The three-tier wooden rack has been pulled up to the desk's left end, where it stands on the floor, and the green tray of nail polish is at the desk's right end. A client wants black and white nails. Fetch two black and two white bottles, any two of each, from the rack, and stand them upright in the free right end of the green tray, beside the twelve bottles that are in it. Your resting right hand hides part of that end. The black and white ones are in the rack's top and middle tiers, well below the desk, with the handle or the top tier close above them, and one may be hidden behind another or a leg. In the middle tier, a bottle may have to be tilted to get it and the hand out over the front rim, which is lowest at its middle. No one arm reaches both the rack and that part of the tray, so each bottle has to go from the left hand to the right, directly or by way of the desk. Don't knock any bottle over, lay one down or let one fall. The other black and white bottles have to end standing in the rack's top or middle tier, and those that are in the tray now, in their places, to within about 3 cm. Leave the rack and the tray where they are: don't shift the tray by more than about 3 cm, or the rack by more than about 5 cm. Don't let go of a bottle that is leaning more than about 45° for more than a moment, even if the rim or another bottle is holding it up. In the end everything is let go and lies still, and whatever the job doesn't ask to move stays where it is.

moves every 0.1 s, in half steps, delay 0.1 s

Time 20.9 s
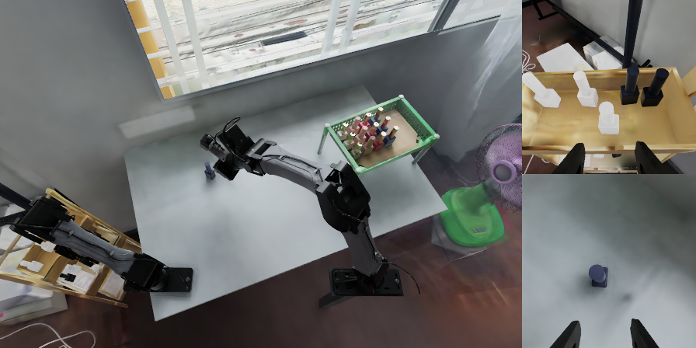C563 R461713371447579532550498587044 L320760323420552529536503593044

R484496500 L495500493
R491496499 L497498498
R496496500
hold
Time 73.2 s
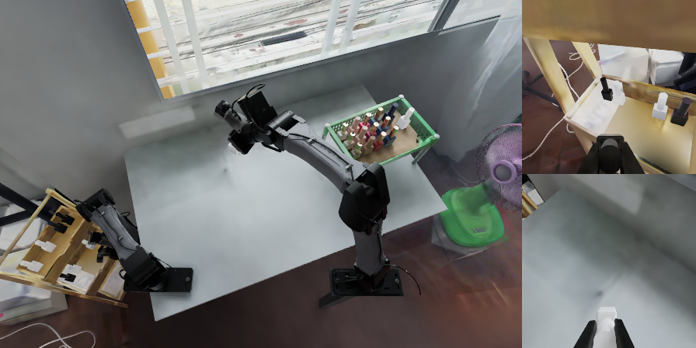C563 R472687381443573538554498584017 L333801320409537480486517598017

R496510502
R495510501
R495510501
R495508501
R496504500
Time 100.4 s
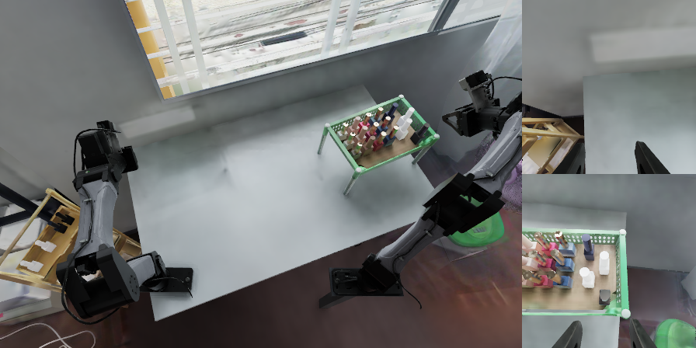C563 R626664383473569567591495541042 L391694369483569570597499524044

R502492497501498505500
R504498500
R508502502
R508502502
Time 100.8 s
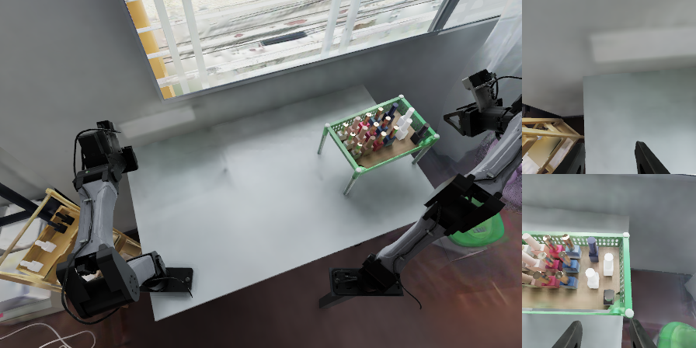C563 R625662382471568567591497542042 L391694369483569570597499524044

R510502503
R510500503
R510500503
R506500501
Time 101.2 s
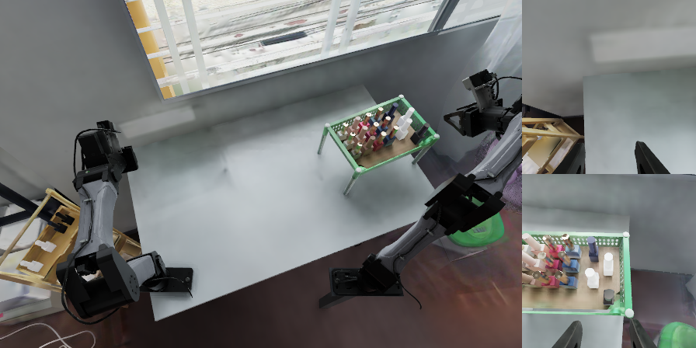C563 R625662382471568567591498542042 L391694369483569570597499524044

hold
hold
hold
hold
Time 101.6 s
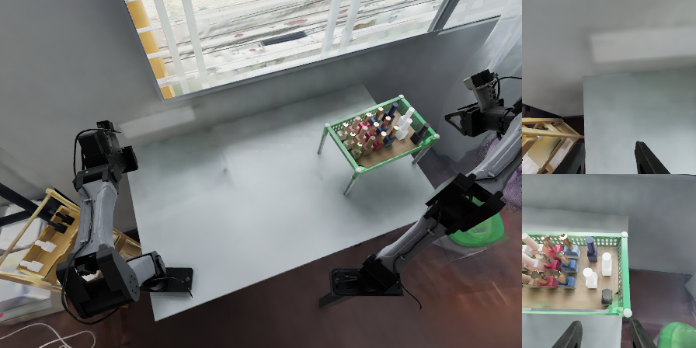C563 R626663382471568568591497542042 L391694369483569570597499524044

hold
hold
hold
hold
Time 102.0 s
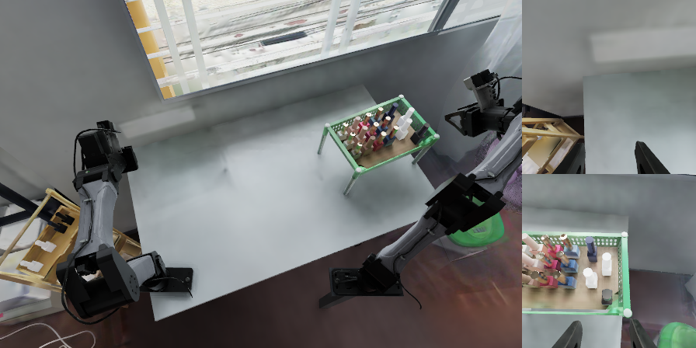C563 R626663382471568568591497542042 L391694369483569570597499524044

hold
hold
hold
hold
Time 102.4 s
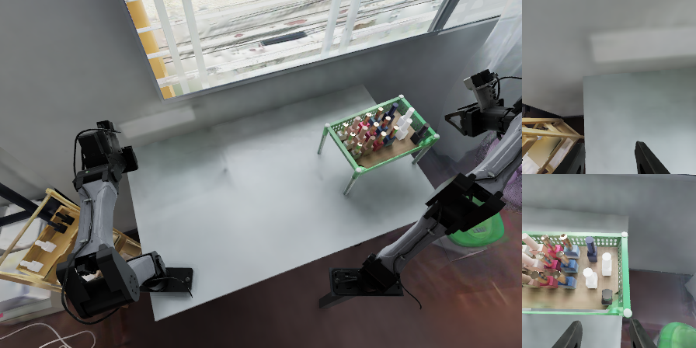C563 R626663382471568568591497542042 L391694369483569570597499524044

hold
hold
hold
hold
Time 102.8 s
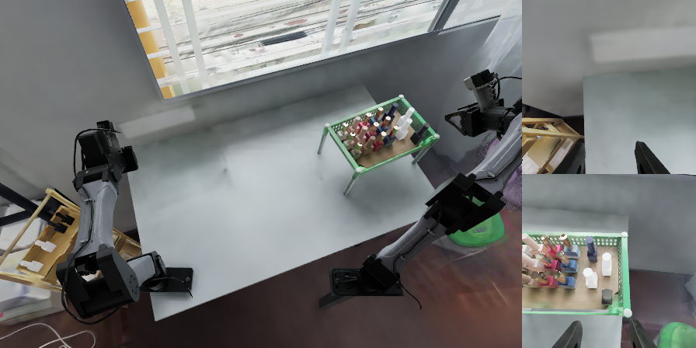C563 R626663382471568568591497542042 L391694369483569570597499524044

done
